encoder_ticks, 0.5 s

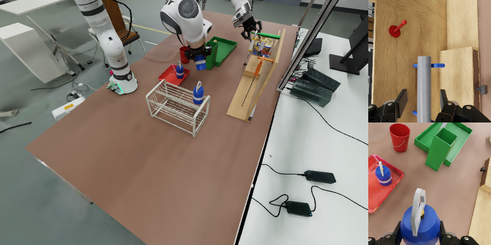R joints 57 -7 -52 -127 32 118 -133, 490 -353 279, -8 55 -83, 85 47 23, 57. L joints -17 28 -16 -99 67 162 6, 697 120 238, 70 -17 -70, -71 -4 -70, 54. Camera 814 -1087 757, -30 51 -80, 87 50 -1
2699,1969,1459,605,2417,3389,536,57,1855,2371,1863,917,2808,3889,2114,54

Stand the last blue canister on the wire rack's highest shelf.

2492,2060,1366,550,2689,3250,474,18,1855,2372,1864,917,2807,3889,2114,53
